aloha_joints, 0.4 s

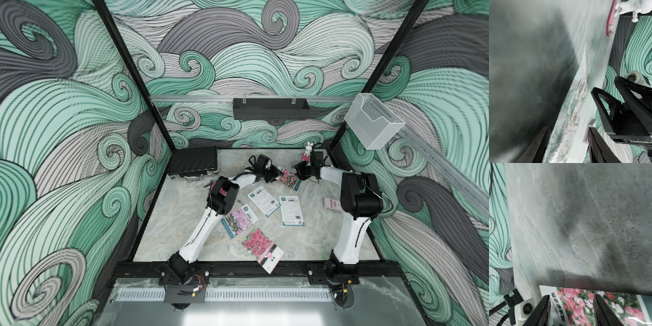R joints -2 122 78 -8 -21 67, 518 -254 43, 58 34 -74, -64 -37 -67, 38. L joints -35 155 123 -5 37 -68, 487 -161 29, 18 -86 -48, 14 -46 87, 37. Camera -54 60 795, 64 0 -77, 0 -100 0
[-0.611, 2.705, 2.150, -0.092, 0.639, -1.183, 0.41, -0.033, 2.136, 1.363, -0.148, -0.365, 1.162, 0.43]

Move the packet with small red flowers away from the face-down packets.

[-0.612, 2.697, 2.147, -0.084, 0.633, -1.183, 0.37, -0.033, 2.138, 1.370, -0.159, -0.365, 1.162, 0.46]
